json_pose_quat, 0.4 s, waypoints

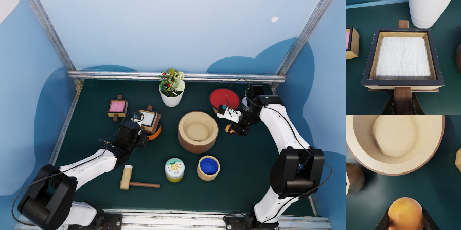R 367 -244 146, 15 32 -94, 91 -42 0, 36. L 368 159 104, 77 -16 -61, -21 -98 -1, 20. Camera -80 7 901, 56 1 -83, 3 -100 1
{"right": {"position": [0.367, -0.244, 0.146], "rotation": [0.094, -0.828, -0.531, -0.150], "gripper": 0.036}, "left": {"position": [0.368, 0.159, 0.104], "rotation": [0.043, 0.893, -0.097, 0.437], "gripper": 0.020}}

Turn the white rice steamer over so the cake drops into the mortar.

{"right": {"position": [0.389, -0.285, 0.084], "rotation": [0.088, -0.870, -0.459, -0.156], "gripper": 0.029}, "left": {"position": [0.374, 0.156, 0.137], "rotation": [0.052, 0.883, -0.098, 0.455], "gripper": 0.000}}
